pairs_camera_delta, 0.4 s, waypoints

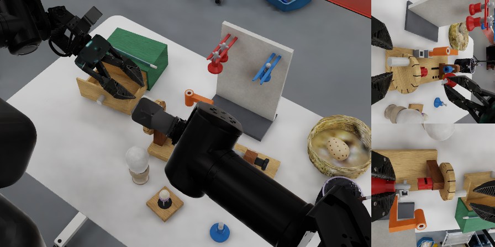R 14 22 1000, -4 -5 100, 48 -88 -2, 19. L -122 -82 1091, 75 63 20, -46 71 -53, 39. Camera 967, 0 -59 -81

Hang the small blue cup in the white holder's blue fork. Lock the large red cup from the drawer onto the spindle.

R: position x=+2 y=+1 z=+25 rotation rx=-4.7 ry=+4.2 rz=-5.3 grip=-19 | L: position x=+0 y=+1 z=+2 rotation rx=-0.1 ry=-0.1 rz=+0.1 grip=+1
